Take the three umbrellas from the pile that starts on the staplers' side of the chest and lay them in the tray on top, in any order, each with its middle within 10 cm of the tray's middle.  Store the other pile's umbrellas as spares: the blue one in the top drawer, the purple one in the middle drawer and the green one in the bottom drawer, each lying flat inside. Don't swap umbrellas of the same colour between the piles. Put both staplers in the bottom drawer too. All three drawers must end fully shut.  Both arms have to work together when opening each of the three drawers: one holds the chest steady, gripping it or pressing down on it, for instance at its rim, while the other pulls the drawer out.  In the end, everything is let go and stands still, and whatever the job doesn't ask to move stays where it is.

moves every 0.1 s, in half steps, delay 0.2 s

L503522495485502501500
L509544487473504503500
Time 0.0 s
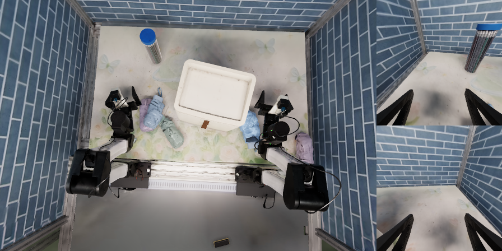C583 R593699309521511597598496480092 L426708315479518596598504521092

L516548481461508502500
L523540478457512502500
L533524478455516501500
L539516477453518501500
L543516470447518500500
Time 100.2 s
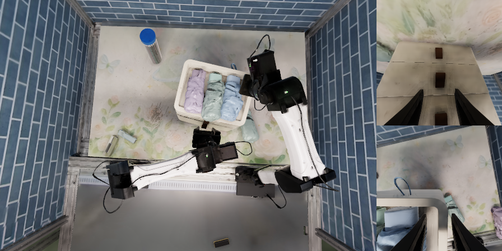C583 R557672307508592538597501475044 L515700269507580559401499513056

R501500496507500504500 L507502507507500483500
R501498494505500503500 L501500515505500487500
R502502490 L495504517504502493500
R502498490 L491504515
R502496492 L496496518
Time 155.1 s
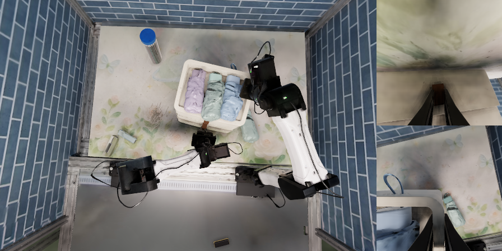C583 R558674306508591540597502475016 L514722270502576565401493512018

R497500504 L453502399492492498500
R497500504 L456502403490492498500
R495500503 L457502412490492498500
R497500504 L460502427490492498500
R497500504 L466502438490494498500
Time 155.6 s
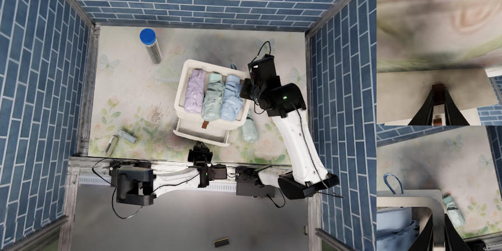C583 R558674306508591540597502475016 L509722254501575566401492511018

R497500504 L470500445490496498500
R497500504 L473500452490496498500
R497500504 L474500456490496498500
R497500504 L475500460490498498500
R497500504 L476500467490498498500
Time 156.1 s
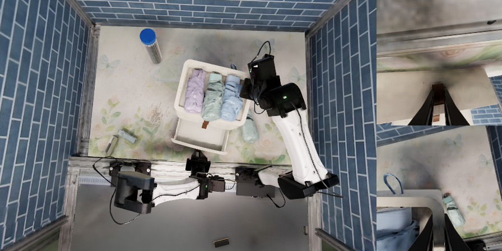C583 R558674306508591540597502475016 L508722246502575566401492512018

R497500504 L480500467490498498500
R497500504 L480500465490500498500
R497500504 L482500466490500498500
R497500504 L484500470492500498500
R497500504 L485500474492500498500
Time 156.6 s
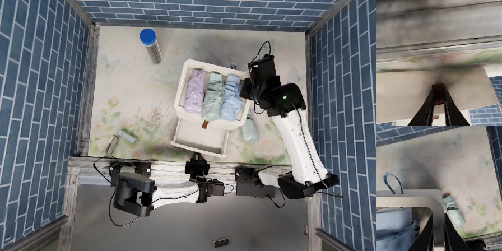C583 R558674306508591540597502475016 L507722243502575566401492512018

R497500504 L484500476492500498500
L486500479492500498500
L486500479492500498500
L486500479492500498500
L485500481492500498500
L485500481492500498500
R497500504502500500524 L486500479492500498500
R497500504502500500524 L484500476492500498500
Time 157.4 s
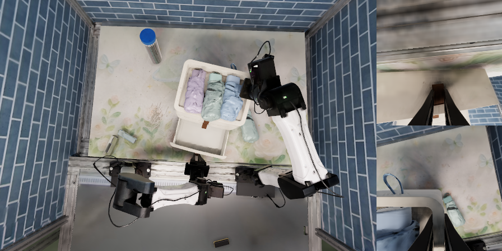C583 R558674306508591540597502475016 L507722242502575566401492512018

R502500500500500498515 L484500476492500498500
R507500495 L484500478492500498500
R510500492 L486500479490500498500
R510500492497500493500 L485500481492500498500
R512500490497500493500 L485500481492500498500
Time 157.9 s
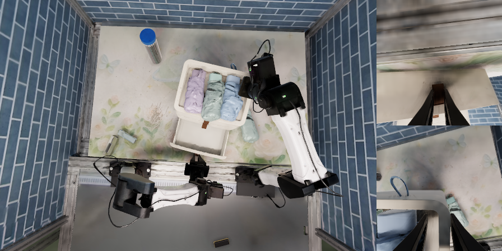C583 R556674307505591541597506475040 L507722242502575566401493512018

R512500490497500493500 L485500481492500500500
R512502490497500493500 L485500481492500500500
R512502490497500493500 L485500481492500498500
R513502488497500493500 L485500481492500498500
R515502489497500493500 L485500481492500500500
R515502489497500493500 L485500481492500500500
R515502489498500491500 L485500481492500500500
R515502489498500491500 L485500481492500500500
R515502489498500491500 L485500481492500498500
R515502489498500491500 L485500483492500498500
R515502489498500491500 L487500485492500500500
R515502489498500491500 L487500491492498500500
R515502489497500493500 L489500492494498501500
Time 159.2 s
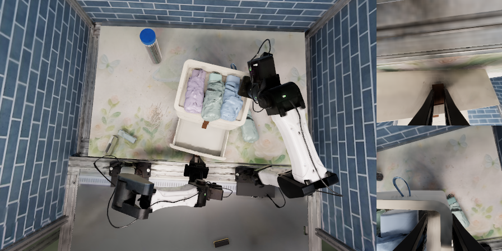C583 R555674308504591541597507475040 L506722241503576565401493513018

R513502488497500493500 L489500492494498501500
R509502487 L489500492494498501500
R508502489 L489500492494498501500
R506502489 L489500492494498501500
R506502491 L489500492494498501500
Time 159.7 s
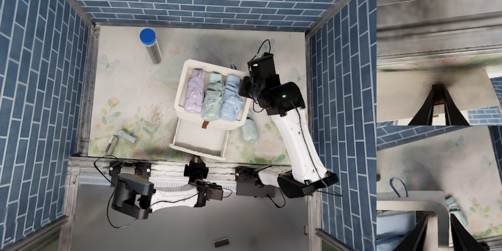C583 R557674307507591541597504475040 L506722241503576565401493513018

R506502491 L489500494494498501500
R506502491 L491500496
R504502491 L492500498
R504502491 L494500501
R504500491 L493500503
